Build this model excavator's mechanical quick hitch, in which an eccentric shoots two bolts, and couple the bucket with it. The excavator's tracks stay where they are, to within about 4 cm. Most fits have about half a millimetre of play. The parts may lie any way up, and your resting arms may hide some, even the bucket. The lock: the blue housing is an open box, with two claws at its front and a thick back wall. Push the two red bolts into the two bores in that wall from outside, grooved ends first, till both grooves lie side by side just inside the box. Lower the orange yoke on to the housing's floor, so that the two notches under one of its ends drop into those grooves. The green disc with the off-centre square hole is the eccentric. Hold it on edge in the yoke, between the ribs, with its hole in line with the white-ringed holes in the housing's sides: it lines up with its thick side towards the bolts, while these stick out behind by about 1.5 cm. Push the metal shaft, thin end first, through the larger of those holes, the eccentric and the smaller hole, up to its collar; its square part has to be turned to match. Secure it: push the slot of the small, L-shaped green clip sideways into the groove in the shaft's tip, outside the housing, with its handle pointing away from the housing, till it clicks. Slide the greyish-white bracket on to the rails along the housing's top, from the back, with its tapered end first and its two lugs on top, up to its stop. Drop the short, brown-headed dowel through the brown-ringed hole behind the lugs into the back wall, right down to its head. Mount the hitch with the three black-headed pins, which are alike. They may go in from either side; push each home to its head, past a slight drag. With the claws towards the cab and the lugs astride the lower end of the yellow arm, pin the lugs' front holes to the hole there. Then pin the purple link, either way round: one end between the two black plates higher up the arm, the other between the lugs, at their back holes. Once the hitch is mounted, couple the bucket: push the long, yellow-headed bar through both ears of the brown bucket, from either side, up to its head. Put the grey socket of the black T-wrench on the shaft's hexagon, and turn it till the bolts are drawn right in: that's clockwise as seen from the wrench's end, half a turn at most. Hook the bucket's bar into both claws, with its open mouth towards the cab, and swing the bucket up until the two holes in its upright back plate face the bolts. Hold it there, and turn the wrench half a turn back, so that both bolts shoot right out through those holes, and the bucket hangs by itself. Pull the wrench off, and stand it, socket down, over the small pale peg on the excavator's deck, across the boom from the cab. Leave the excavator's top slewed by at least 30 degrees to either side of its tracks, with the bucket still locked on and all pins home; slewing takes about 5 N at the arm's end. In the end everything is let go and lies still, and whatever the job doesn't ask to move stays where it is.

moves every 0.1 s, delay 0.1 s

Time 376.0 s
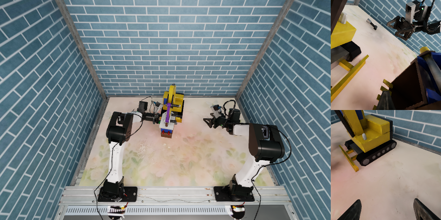C550 R576691399442545568578506563075 L506695395598520498511439422000

R560519522501527497500
R557517521502525497500
R560519520501526497500
R560519520501526497500
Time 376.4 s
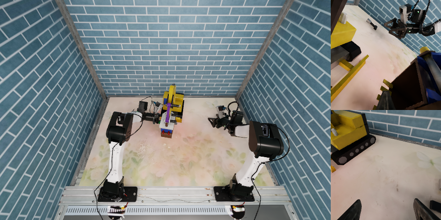C550 R588696403455546577588506548075 L506695395598520498511439422000

R558517519502525497500
R555514519502524496500
R551509518503522496500
R547505518504520496500
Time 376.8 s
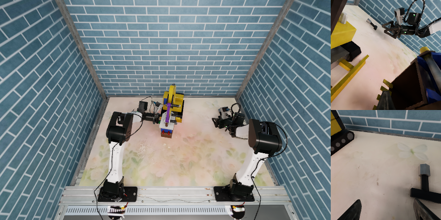C550 R598702406469549582594506533075 L506695395598520498511439422000

R545503517504518497500
R542502516504516497500
R539502514504515497500
R534501512503513497500
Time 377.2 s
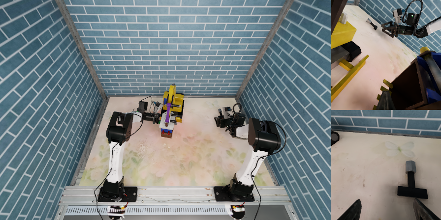C550 R604704408477549584597505524075 L506695395598520498511439422000

R532502511503512497500
R533502511503512497500
R534504511503512497500
R534505510502512497500
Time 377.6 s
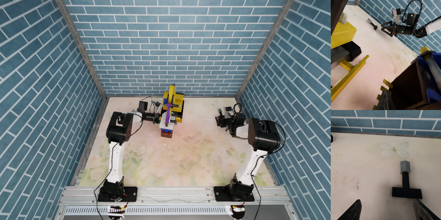C550 R606705410480548585598504520075 L506695395598520498511439422000

R532503509503511497500
R529500509503510497500
R527500508503510497500
R526500508503509498500
